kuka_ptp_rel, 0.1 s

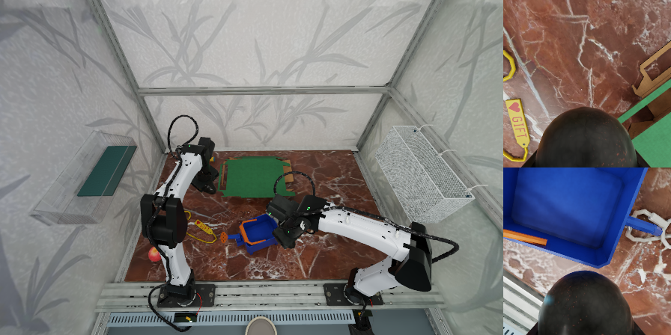R joints 59 86 74 -68 3 20, 161 -54 151, 13 13 -98, 63 -78 -2, 57. L joints -10 107 98 -71 -6 -60, 388 258 157, 19 8 -98, 78 -62 10, 59. Camera -133 63 882, 65 0 -76, -1 -100 -1

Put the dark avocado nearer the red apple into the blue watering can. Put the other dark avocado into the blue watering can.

R: PTP_REL {A1 -0.21, A2 2.40, A3 2.70, A4 -0.59, A5 0.05, A6 1.40}
R: GRIP(52.8)
L: PTP_REL {A1 -1.51, A2 -1.83, A3 -1.47, A4 -0.99, A5 -0.55, A6 0.35}
L: GRIP(54.3)
